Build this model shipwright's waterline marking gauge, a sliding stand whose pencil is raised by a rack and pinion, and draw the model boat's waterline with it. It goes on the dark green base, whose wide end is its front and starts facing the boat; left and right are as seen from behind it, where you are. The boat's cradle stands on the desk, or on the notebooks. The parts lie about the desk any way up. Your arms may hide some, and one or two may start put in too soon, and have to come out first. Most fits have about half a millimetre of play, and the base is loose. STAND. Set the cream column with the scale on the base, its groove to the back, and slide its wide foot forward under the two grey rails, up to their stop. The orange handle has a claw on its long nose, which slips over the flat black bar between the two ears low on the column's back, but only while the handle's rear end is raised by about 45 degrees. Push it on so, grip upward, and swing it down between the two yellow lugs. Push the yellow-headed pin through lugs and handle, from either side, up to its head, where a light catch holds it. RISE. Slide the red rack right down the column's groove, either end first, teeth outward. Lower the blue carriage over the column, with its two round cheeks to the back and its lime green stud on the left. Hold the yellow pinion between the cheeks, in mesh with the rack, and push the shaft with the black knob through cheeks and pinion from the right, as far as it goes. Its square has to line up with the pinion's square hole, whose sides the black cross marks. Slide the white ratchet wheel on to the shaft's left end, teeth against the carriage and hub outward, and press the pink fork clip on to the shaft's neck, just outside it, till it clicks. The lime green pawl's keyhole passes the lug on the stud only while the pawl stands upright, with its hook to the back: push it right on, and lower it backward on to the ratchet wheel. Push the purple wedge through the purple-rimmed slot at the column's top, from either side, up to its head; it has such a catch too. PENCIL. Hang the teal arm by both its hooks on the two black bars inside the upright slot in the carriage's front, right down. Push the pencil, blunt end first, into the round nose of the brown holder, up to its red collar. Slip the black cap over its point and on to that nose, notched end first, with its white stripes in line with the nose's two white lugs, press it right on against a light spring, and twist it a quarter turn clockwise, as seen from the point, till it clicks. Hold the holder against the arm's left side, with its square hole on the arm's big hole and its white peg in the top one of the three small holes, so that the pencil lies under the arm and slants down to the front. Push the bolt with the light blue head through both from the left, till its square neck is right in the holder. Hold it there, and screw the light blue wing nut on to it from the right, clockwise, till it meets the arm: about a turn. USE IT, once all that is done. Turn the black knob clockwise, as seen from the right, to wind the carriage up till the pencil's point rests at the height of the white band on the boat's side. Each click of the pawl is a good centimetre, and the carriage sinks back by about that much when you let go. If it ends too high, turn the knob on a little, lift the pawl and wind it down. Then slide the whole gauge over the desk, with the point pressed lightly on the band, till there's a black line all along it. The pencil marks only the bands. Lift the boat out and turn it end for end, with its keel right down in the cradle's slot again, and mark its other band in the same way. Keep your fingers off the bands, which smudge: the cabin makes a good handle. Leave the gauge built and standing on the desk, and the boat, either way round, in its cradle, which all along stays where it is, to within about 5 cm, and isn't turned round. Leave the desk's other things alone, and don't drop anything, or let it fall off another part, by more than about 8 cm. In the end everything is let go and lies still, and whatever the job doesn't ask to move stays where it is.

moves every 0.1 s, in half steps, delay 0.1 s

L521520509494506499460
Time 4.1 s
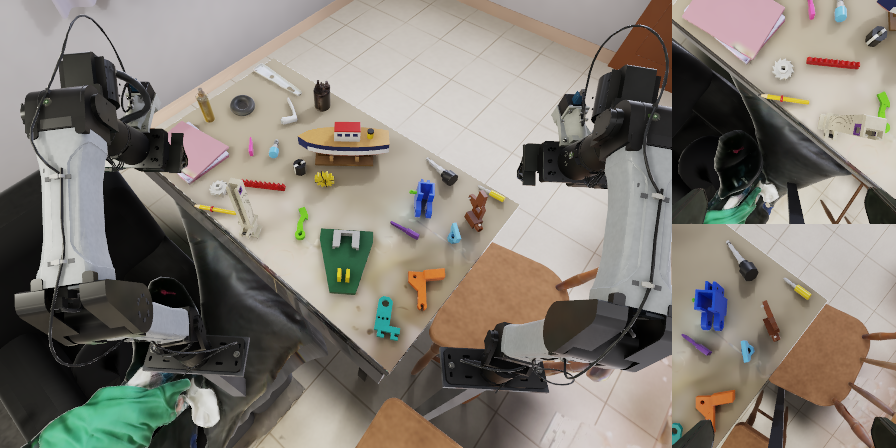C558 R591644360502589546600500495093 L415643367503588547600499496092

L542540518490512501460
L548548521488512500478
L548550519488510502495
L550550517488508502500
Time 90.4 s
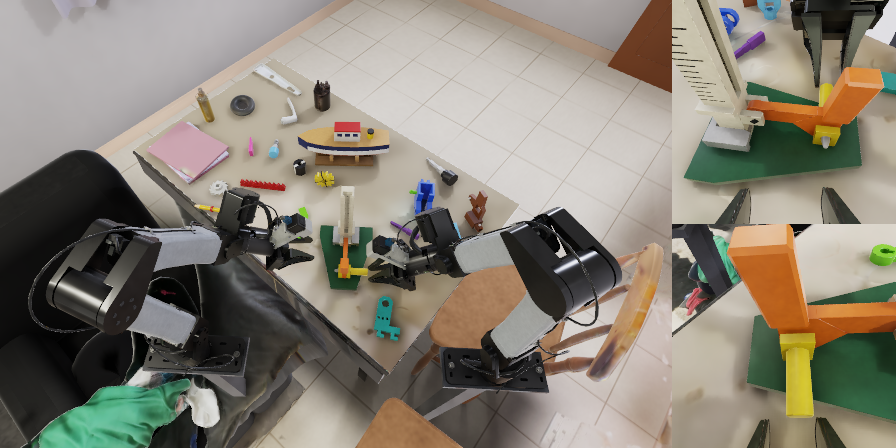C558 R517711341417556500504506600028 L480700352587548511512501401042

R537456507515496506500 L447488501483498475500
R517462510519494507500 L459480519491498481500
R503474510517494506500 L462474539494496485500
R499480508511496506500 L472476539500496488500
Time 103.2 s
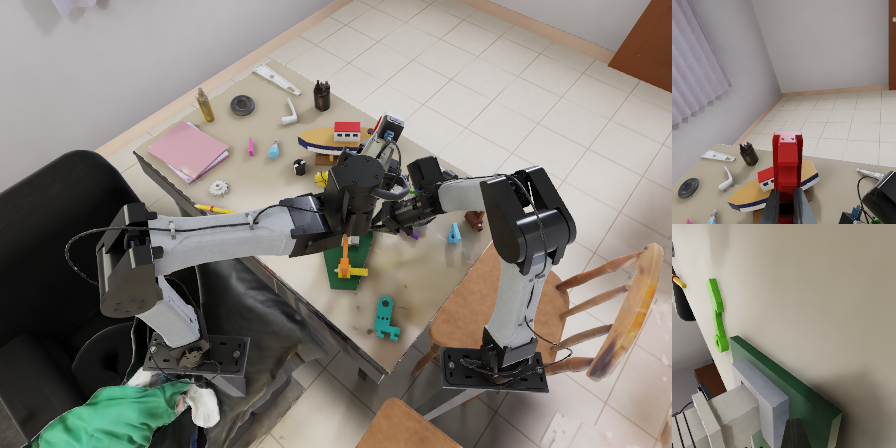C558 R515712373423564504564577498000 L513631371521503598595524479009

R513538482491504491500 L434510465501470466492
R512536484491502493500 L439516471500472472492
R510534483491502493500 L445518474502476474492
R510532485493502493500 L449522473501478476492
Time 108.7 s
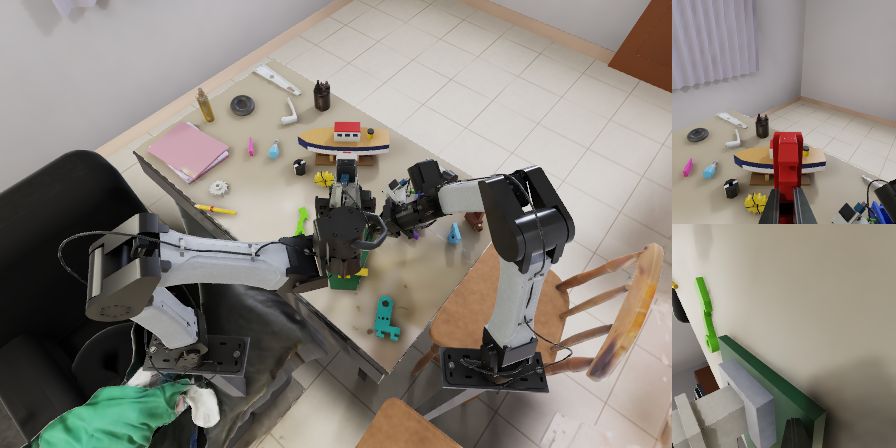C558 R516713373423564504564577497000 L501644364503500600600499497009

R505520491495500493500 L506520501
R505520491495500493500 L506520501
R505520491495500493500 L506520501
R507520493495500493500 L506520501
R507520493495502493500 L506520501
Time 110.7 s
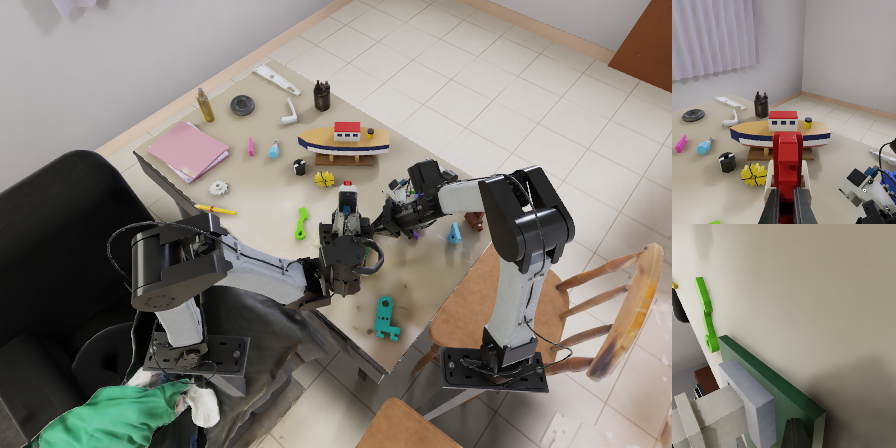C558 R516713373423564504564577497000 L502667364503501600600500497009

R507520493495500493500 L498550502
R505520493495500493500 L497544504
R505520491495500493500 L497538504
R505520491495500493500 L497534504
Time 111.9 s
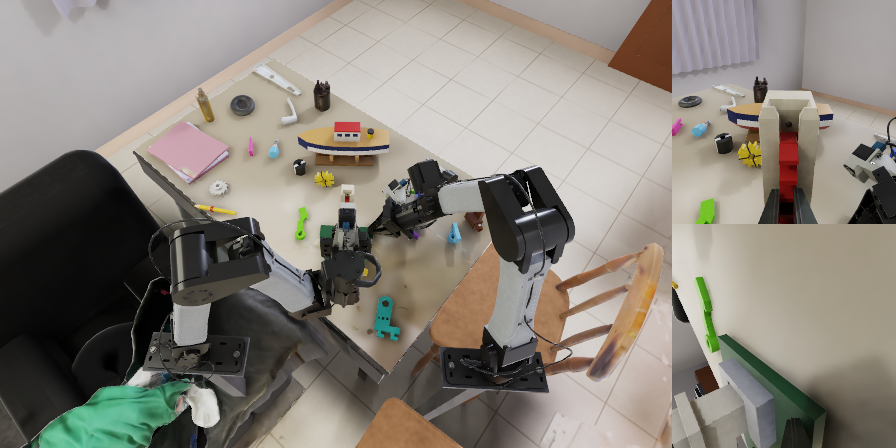C558 R516713373423564504564577497000 L502678364503501600600500497009

R507520493495502493500 L497516504
R507520493495500493500 L497516504
R505520491495500493500 L497516504
R505520493495500493500 L497514504
R505520493495500493500 L497510504
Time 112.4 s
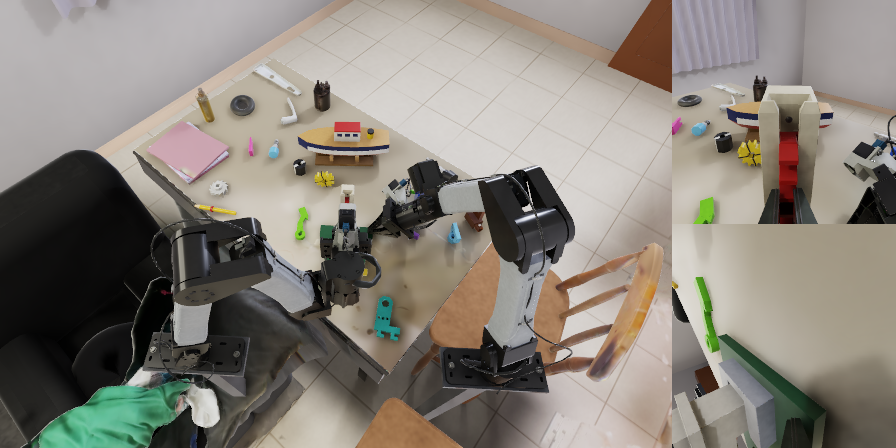C558 R516713373423564504564577497000 L502679364503501600600500497009

R505520493495500493500 L498508502
R505520493495500493500 L498508502
R505520493495500493500 L498508502
R507520493495500493500 L498508502
R507520493495500493500 L498508502
R505520493495500493500 L498508502
R505520491495500493500 L498508502
R505520493495500493500 L498508502
R505520493495500493500 L498508502
R505520493495500493500 L498508502
R506490499499500496500 L498504502500500502514
R507462507502502498500 L500502500
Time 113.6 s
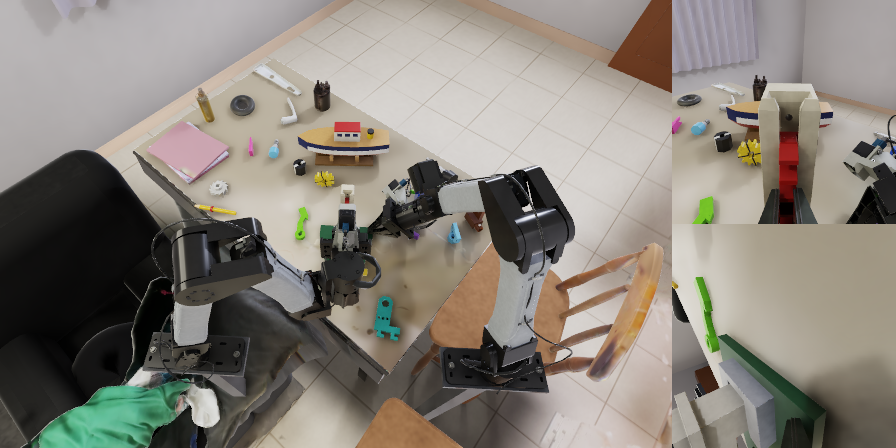C558 R516713372424564503564577496000 L502680364503502600600501497015

R504442513508500501500 L502492500500500498494
R518422533517504496500 L504482501503500494487
R529402554527506496500 L502480500503498494493
R525396566535504499500 L500480500503496494500
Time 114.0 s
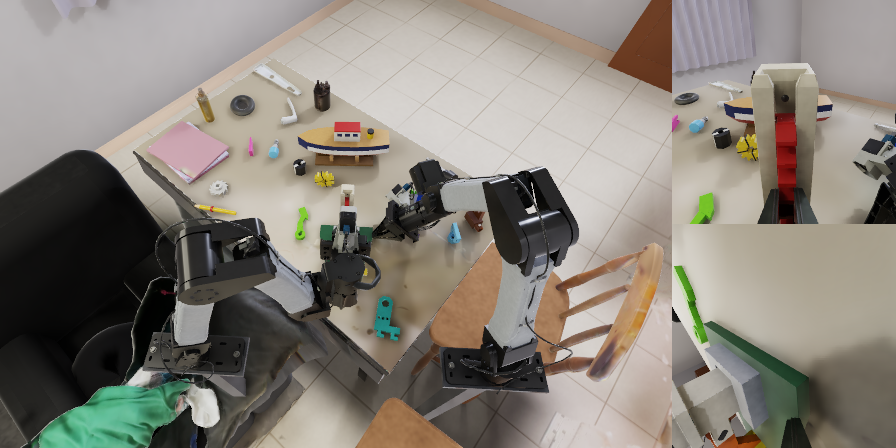C558 R521713370429570499569571487000 L502682364505503600600502495009

R530384575543502498500 L498480500503496494507
R539384572545500494500 L500480500503496494507
R545384571546502492500 L500480500
R551380570548502490500 L502482500
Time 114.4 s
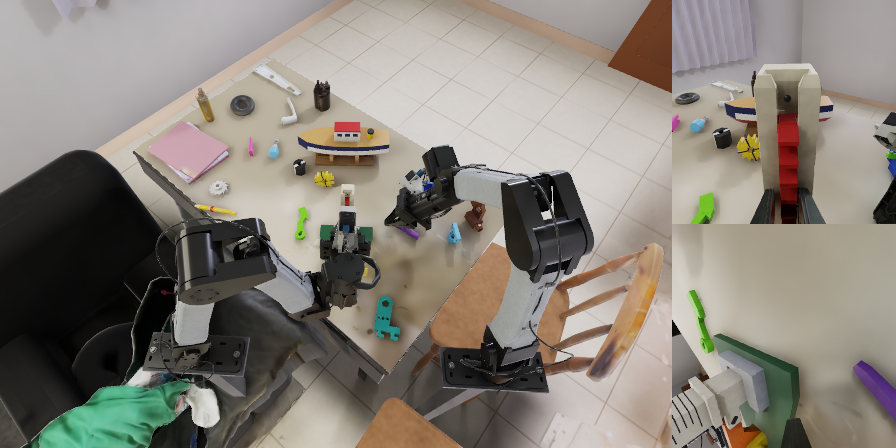C558 R528705376434575508574567491000 L502682364504502600600502496015

R554380564546502488500 L502482500
R556380560544500488500 L502482500
R559378555544500486500 L504484482
R562376549545500484500 L505484464
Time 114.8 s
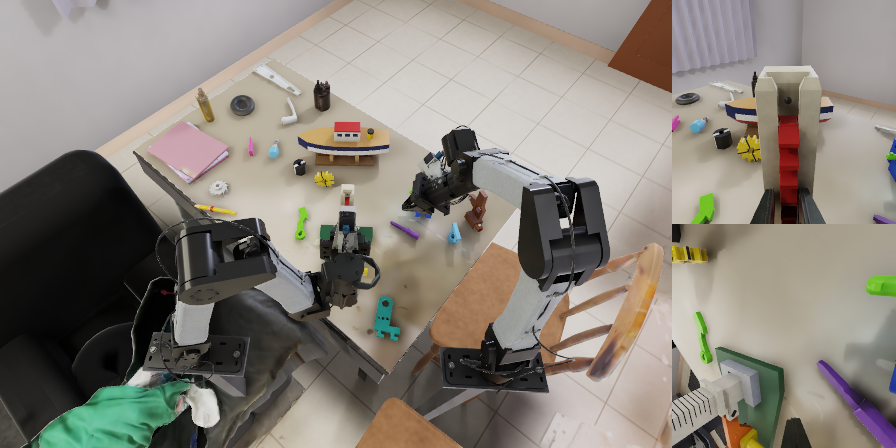C558 R539696381442580517580560493000 L502681364504502600600502496015

R561376543545500484500 L506486454501500496500
R564376537543500484500 L520486456
R564376531541498481500 L531488468498504498500
R565378527539498481500 L539490477
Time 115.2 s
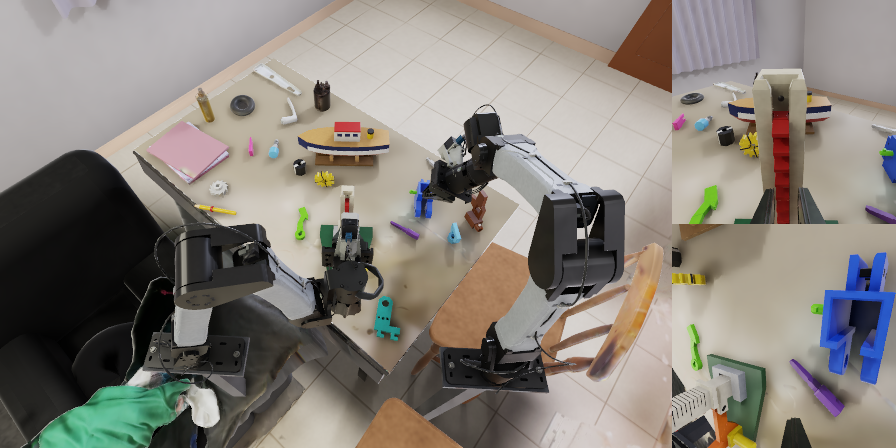C558 R550687383451584524586551495000 L504680359503502600600504497015

R564376521539498479500 L557490494497506494540
R567376513539498477500 L572494506495506493540
R566376507539498477500 L581502515493508495523
R564378501538498477500 L586512520493510495505
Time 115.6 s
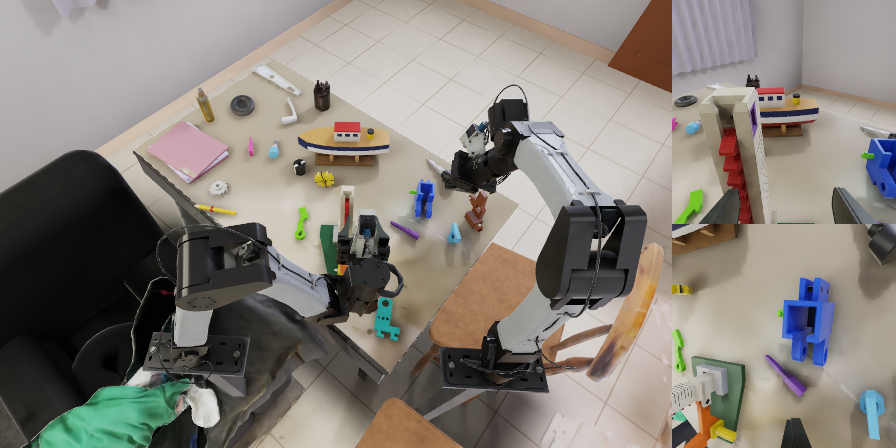C558 R561678382462587530591541496000 L513677360503504600600504497057

R563380495534500476500 L589516526491512495500
R564382491534500476500 L591518529489512494500
R562382486534500476500 L591526531489512494500
R562384478532498474500 L591534531487512492500
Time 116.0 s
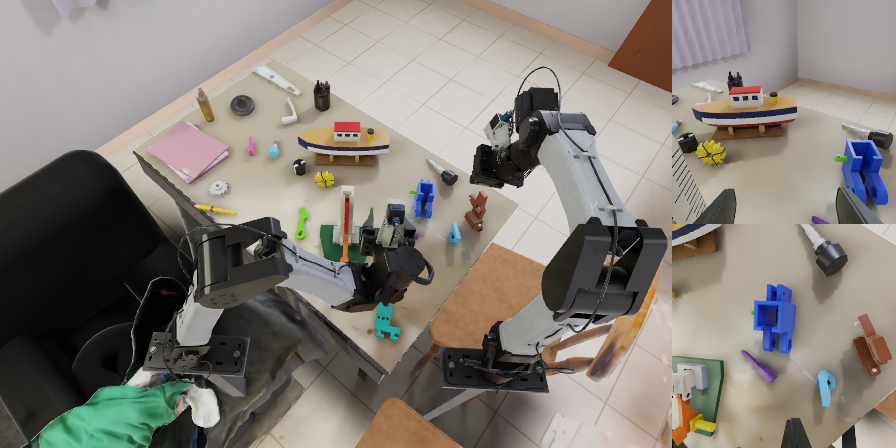C558 R572669378473590534595530495000 L526677365505508600600504494059

R558386474530498474500 L585546530487512494500
R557388469528498474500 L581558529485510494500
R556390463528498474500 L577566529485510494500
R554392461528498472500 L575570529485510494500
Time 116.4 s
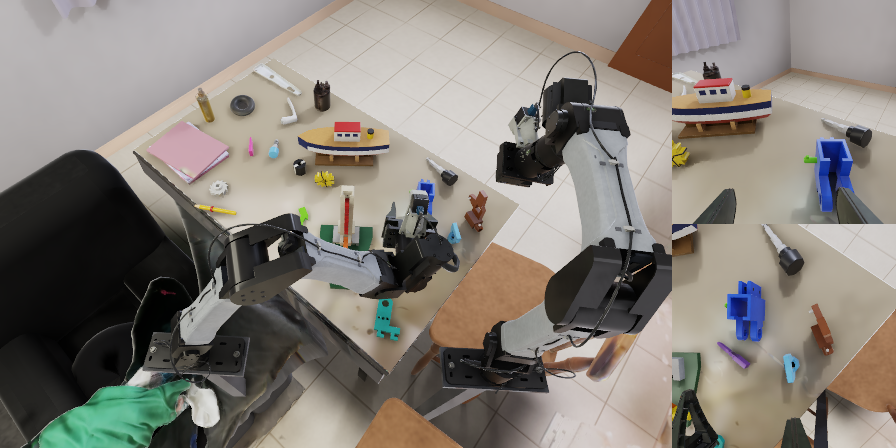C558 R581660371485592536598519494000 L538683371507514599600505492059

R549394454526498471500 L565572529485508494500
R543400455524498473500 L553568526485508494500
R536410461523498477500 L543562522487506494500
R529418468523498479500 L538554517489506494500
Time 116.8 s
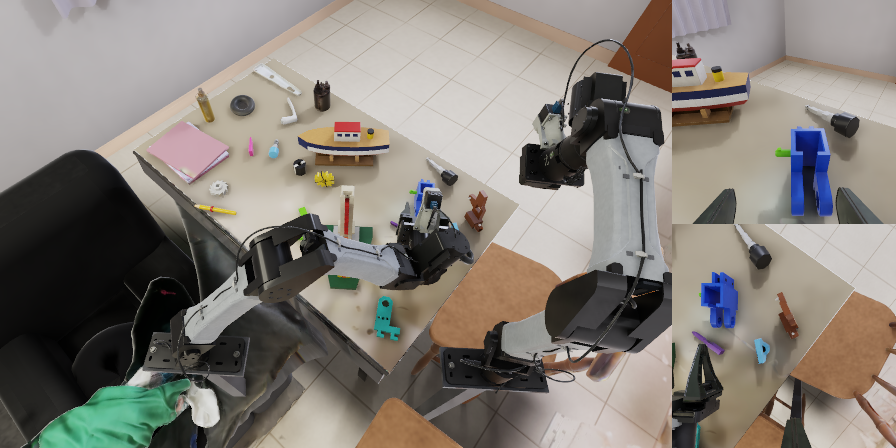C558 R589652364496593538599507493000 L546691377509520598599503490059

R520428474521496483500 L529546510490506497500
R510438485520496489500 L523542509490506497500
R505444495521496493500 L518540513492504499500
R501448496521496495500 L516538514494504499500
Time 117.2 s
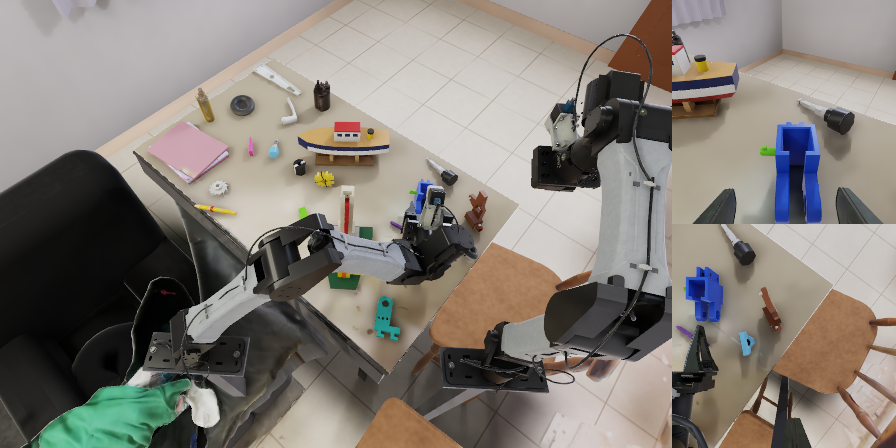C558 R592650361500593538600502493000 L549694380510522597599501489059

R496448497521496495500 L514540512494504501500
R496448497521496497500 L515540510494504501500
R496448497521496497500 L515536508494506501500
R496454497519496497500 L515536510494506501500
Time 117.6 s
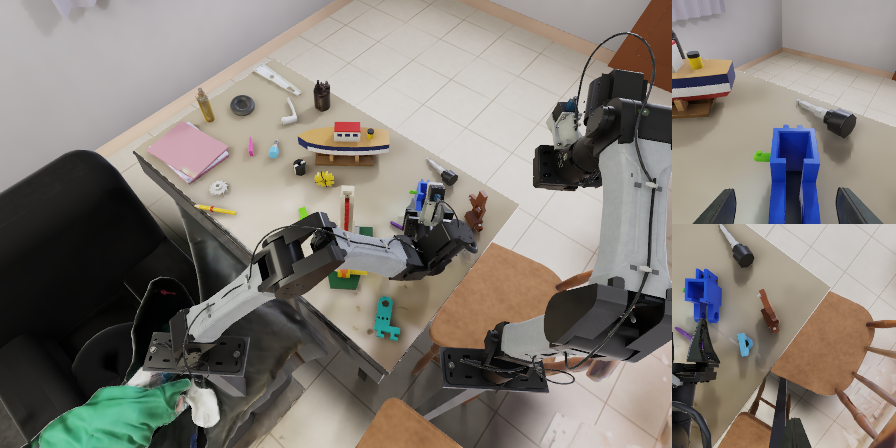C558 R592647361502591541600501494000 L550695383510523597599500490059

R496472497512498500500 L513536508494504503500
R496490501 L512534502495504503500
R495500503 L511532495495504503500
R497502506 L509530493495504503500
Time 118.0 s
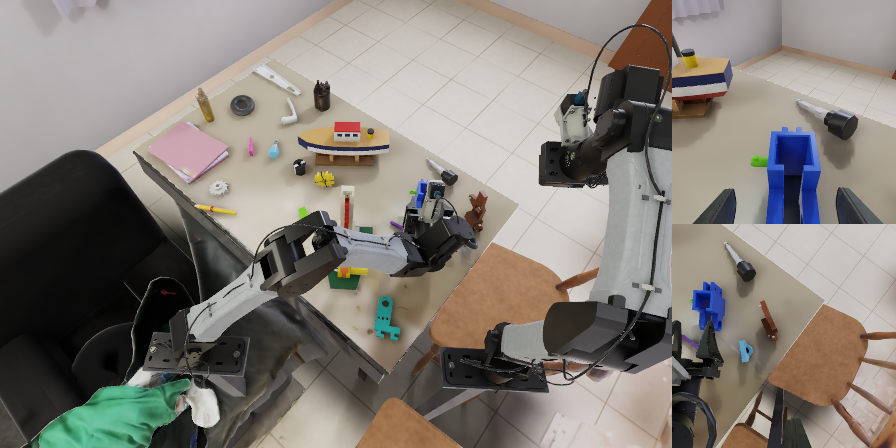C558 R592643360503589546600500494000 L550696384510524597599500490059

R497502504 L509528493496504501500
R499502504 L509528493496504501500
R499502504 L509526493496504501500
R501502504 L507518495
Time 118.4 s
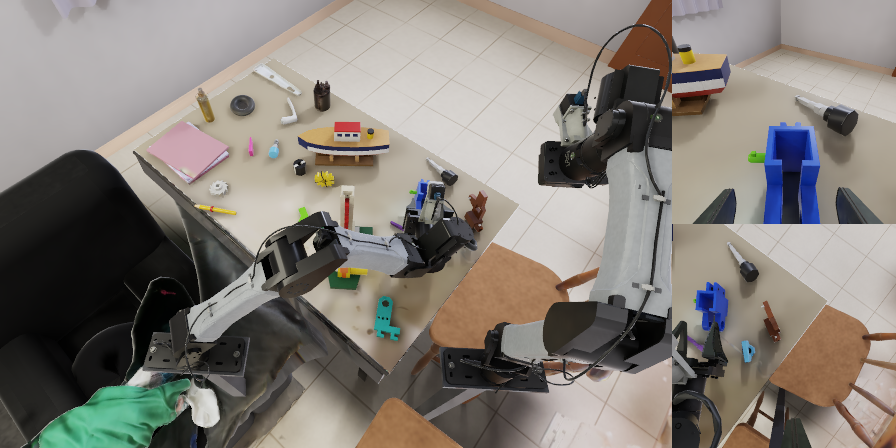C558 R591643360502589546600501495000 L550699384510525596599501489059

R502502502 L505506497
L503498496
L502496498
hold
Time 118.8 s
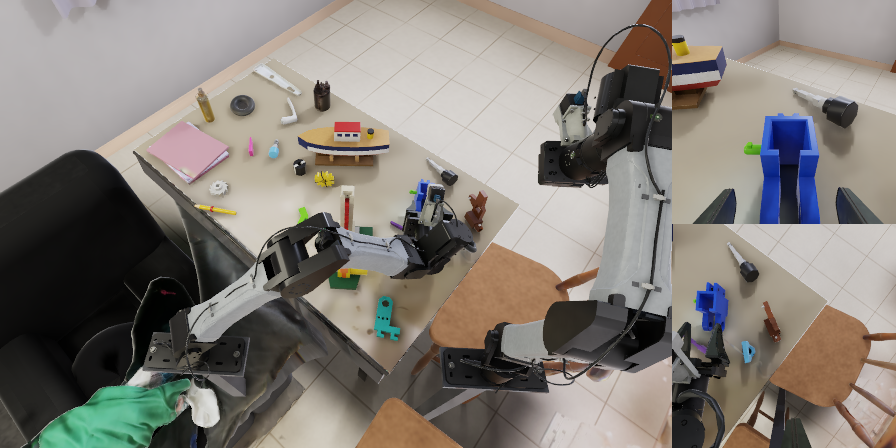C558 R591643360502589546600501495000 L551700384511526596599501488059

hold
hold
hold
L502502516
L504506529
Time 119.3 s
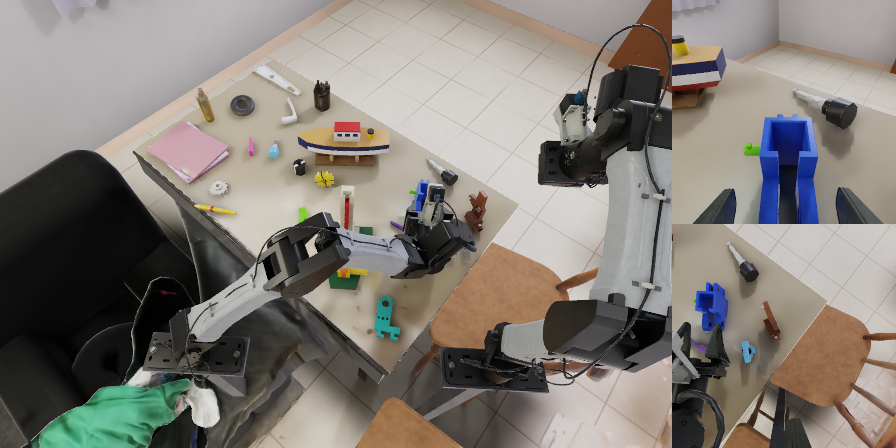C558 R591643360502589546600501495000 L551700384511526596599500488059

L506510527
L500516532
L498514532
L500512528
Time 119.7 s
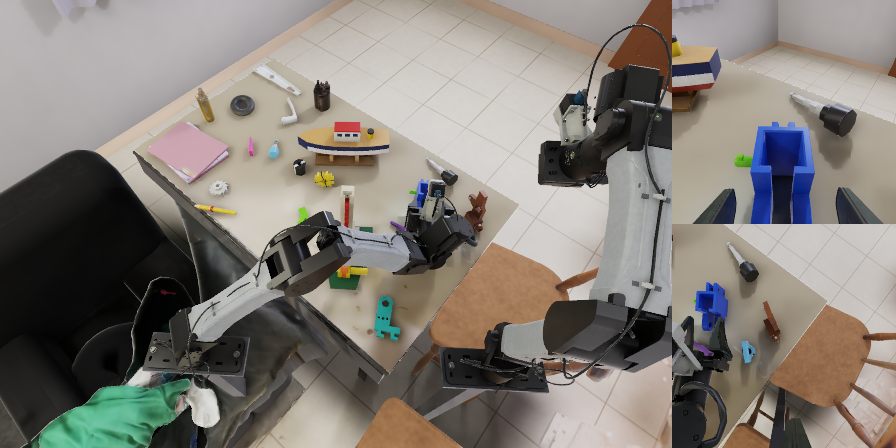C558 R591643360502589546600501495000 L552701388511526596599499489059

L501508522
L501508520
L499508520
L499508522
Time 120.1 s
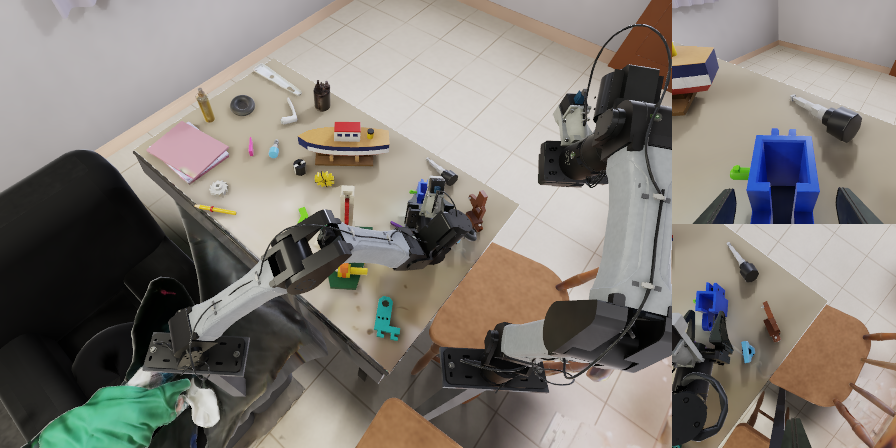C558 R591643360502589546600501495000 L553701391512526596599499488059

L499508524
L499508520
L498506512
L499504508
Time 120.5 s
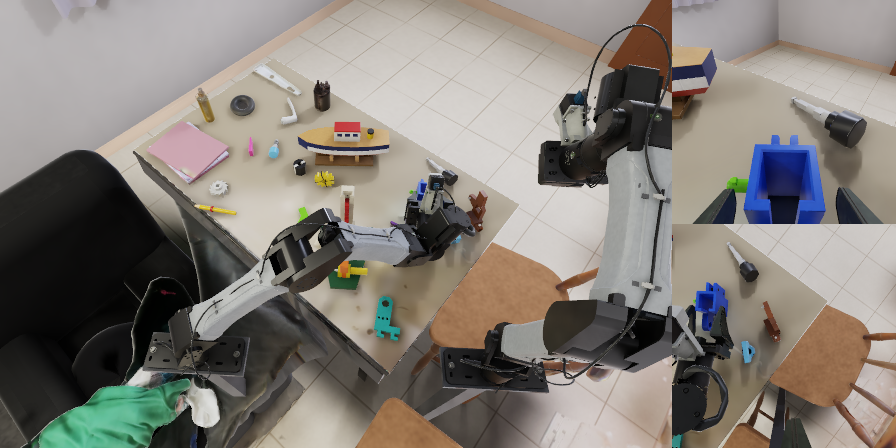C558 R591643360502589546600501495000 L553702393511526596599499488059

L499504506
L499504506
L499504506
L499504506
L497502506
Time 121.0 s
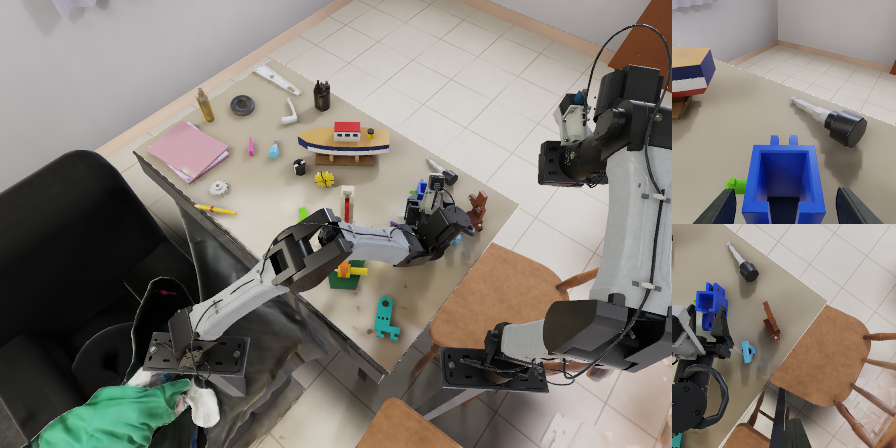C558 R591643360502589546600501495000 L553703394512526596599500488059

hold
hold
hold
L500500498502500500460
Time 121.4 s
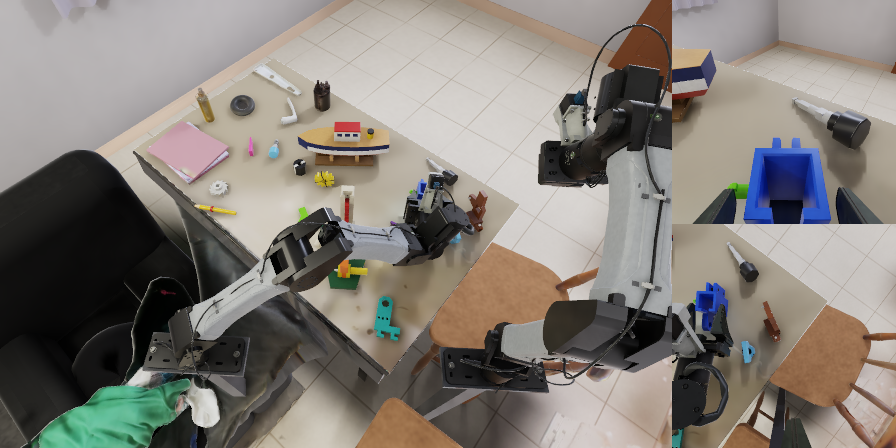C558 R591643360502589546600501495000 L553703394511526596599501488059

L500500498502500500460
L498504498500500502461
L498504498500500500461
L498504498500500500461
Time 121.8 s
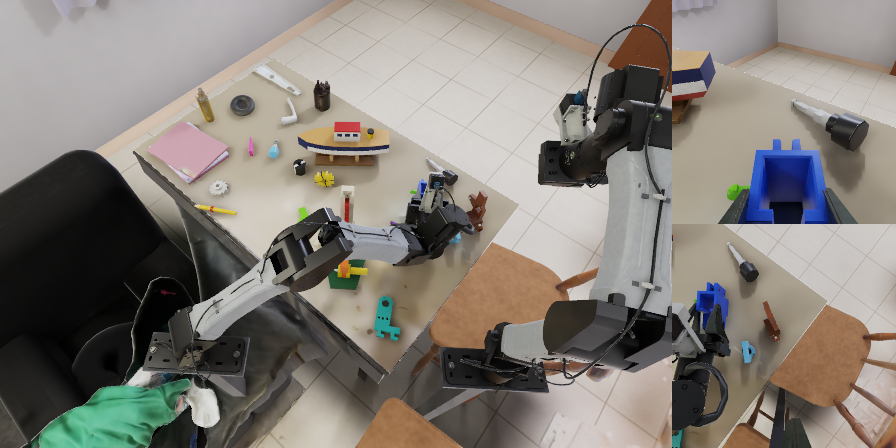C558 R591643360502589546600501495000 L553702394512525596599500488040

L498504498
L498504498
L498504498
L498504498
L498504498
L498504498
hold
L498504498
hold
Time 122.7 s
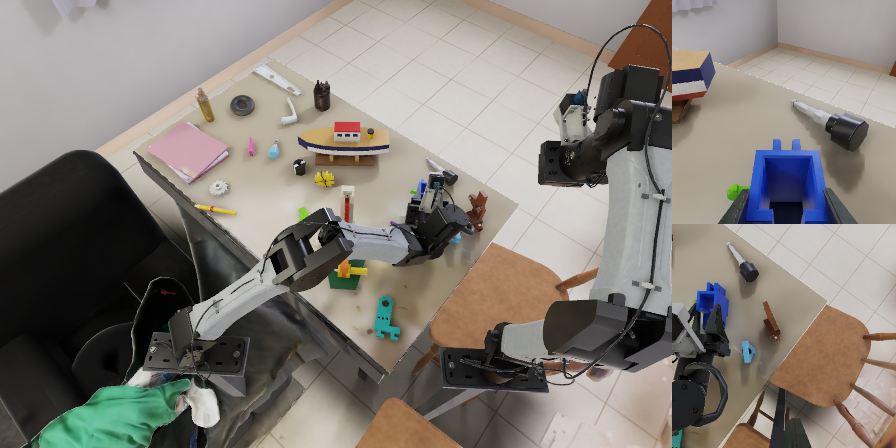C558 R591643360502589546600501495000 L553702394512525596599500488040

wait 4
L496474499
L494444499
L480418495500496502490
L471394494502494500490
